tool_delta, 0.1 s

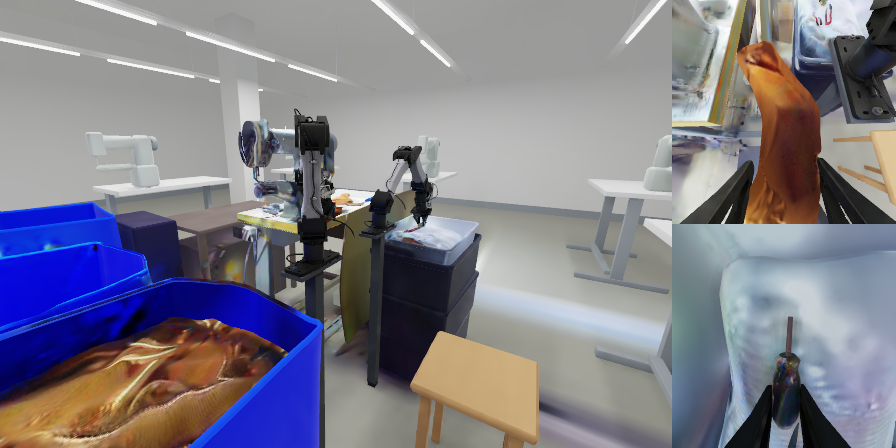R 483 434 1632, 16 96 23, 82 0 -57, 27. L -38 287 1192, 39 73 57, 84 -2 -55, 66. Camera 369, 0 26 97, 100 0 0

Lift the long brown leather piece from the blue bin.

R500500500500500500473 L501499498501500501461
